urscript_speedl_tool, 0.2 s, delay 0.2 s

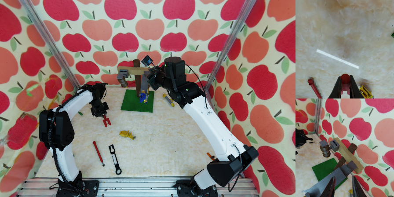R 3 372 474, -55 28 79, 67 -41 62, 29. L -296 703 447, 3 100 2, 87 -4 49, 14. Camera 798, 0 76 65, 100 0 0

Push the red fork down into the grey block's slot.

speedl(in_tool([-0.090, 0.114, 0.003, -0.06, 0.25, 0.27]), a=5) # right
rq_move(179) # right
speedl(in_tool([0.045, 0.046, -0.083, -0.08, 0.42, 0.17]), a=5) # left
rq_move(255) # left
